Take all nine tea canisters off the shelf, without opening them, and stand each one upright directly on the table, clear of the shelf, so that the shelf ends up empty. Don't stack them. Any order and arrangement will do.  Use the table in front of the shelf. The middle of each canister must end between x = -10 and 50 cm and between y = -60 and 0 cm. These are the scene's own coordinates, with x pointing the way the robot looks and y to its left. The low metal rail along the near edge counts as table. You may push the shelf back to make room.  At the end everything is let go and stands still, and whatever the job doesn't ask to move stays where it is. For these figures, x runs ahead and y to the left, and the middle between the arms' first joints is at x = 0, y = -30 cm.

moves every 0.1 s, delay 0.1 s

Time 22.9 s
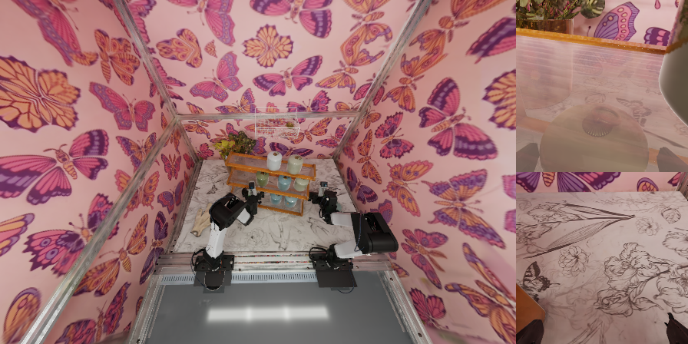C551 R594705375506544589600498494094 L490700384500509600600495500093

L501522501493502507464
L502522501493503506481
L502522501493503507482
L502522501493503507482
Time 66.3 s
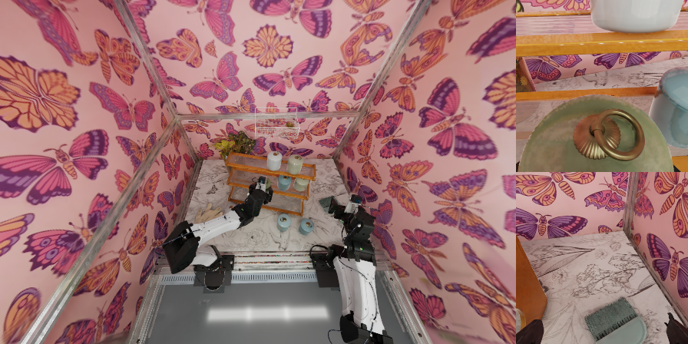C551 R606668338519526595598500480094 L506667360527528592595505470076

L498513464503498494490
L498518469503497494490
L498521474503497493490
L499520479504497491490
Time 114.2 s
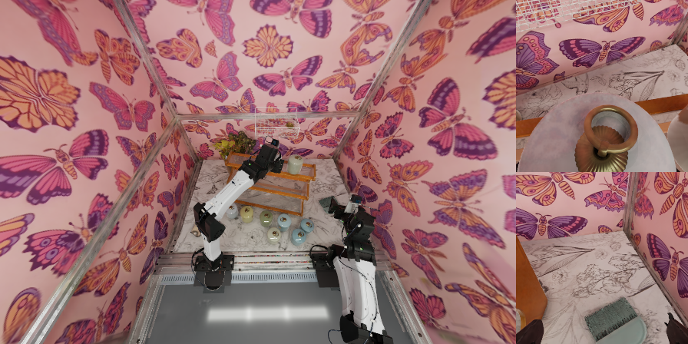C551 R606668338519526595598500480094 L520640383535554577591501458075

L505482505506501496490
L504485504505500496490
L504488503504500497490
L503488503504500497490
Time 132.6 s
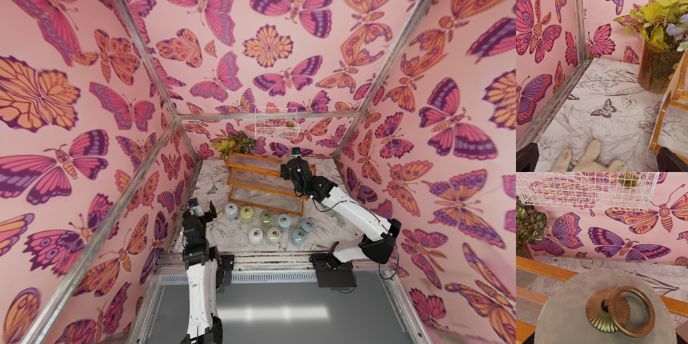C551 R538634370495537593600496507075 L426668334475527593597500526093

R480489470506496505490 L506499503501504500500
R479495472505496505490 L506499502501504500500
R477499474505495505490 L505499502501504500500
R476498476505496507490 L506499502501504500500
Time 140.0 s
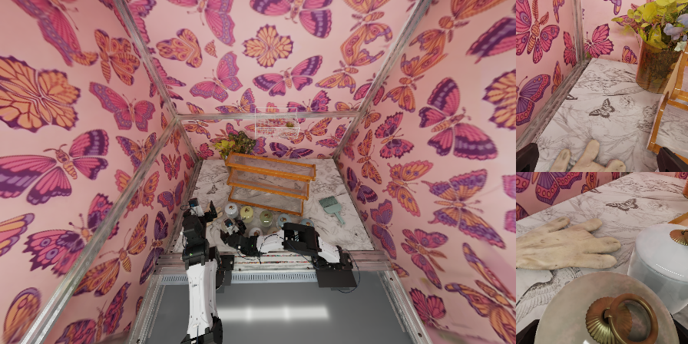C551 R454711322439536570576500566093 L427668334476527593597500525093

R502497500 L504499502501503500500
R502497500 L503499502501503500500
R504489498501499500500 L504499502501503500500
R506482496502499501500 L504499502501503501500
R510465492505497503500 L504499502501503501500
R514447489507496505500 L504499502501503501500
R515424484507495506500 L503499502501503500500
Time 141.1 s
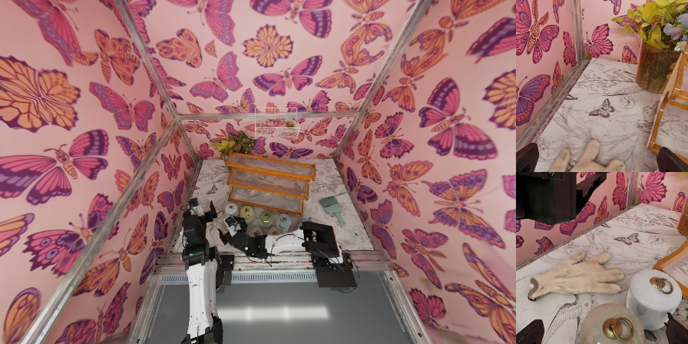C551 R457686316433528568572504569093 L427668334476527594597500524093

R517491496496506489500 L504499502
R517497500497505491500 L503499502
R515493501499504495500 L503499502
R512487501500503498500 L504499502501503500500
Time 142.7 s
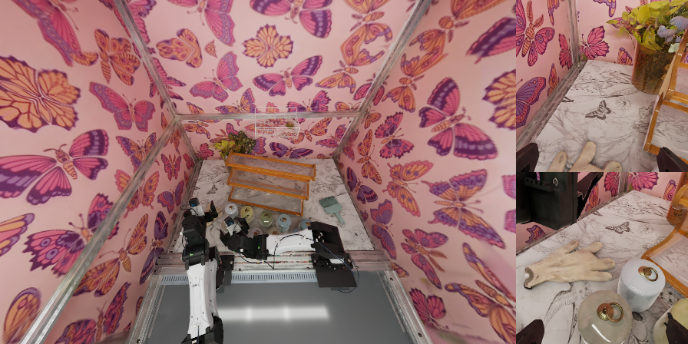C551 R461684314439537570575500566093 L428668335479525594598500522093

R503498500
R502503500 L500502500
R501504500
R501503500
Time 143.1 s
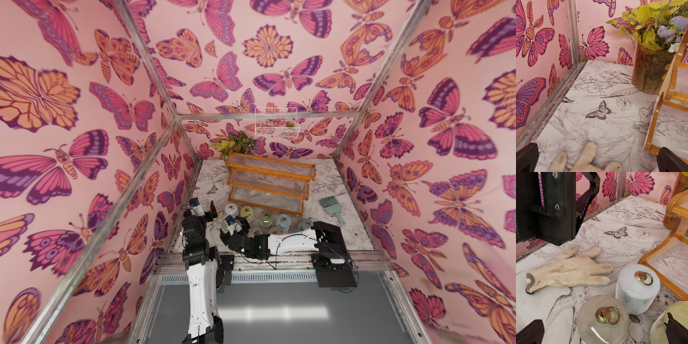C551 R461681314439536571576500565093 L428668335479525594598500522093

R500502500
R500502500
R500502500
R500502500
R500502500
hold
R500502500
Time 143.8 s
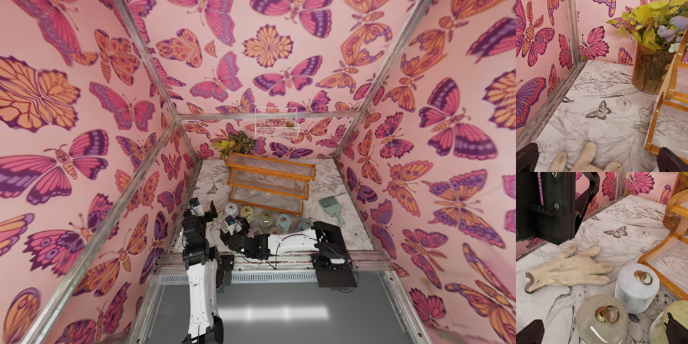C551 R462681314440537571576500565093 L428668335479525594598500522093

R500502500
R500502500
hold
hold
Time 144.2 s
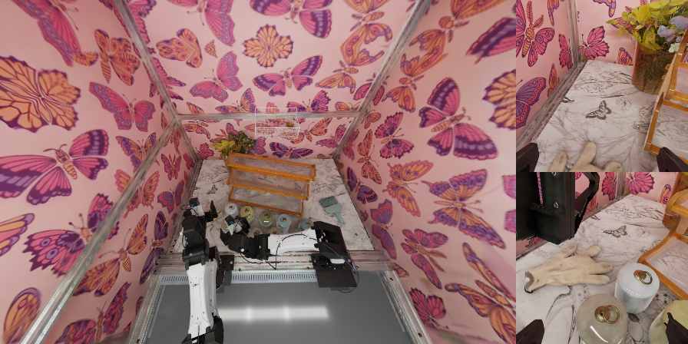C551 R462681314440537571576500565093 L428668335479525594598500522093

hold
hold
hold
hold
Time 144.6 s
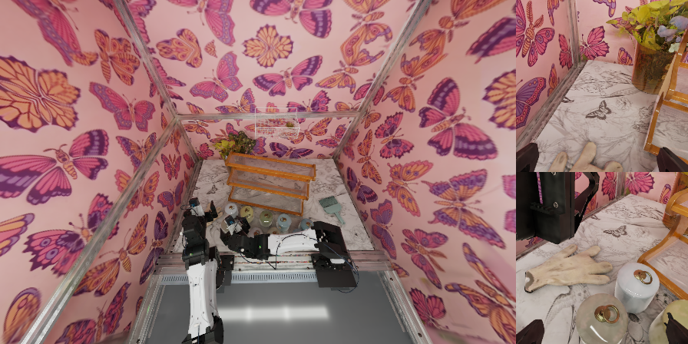C551 R462681314440537571576500565093 L428668335479525594598500522093

hold
hold
hold
hold
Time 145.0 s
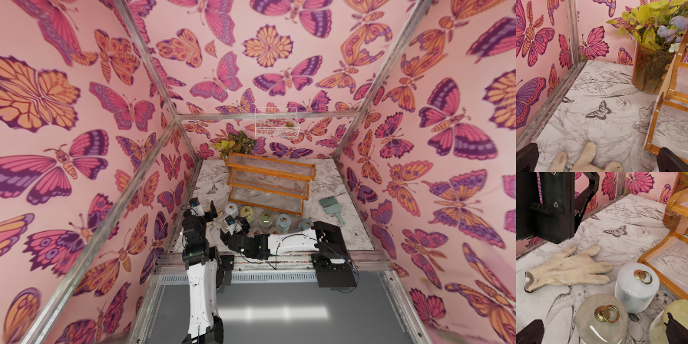C551 R462681314440537571576500565093 L428668335479525594598500522093

done
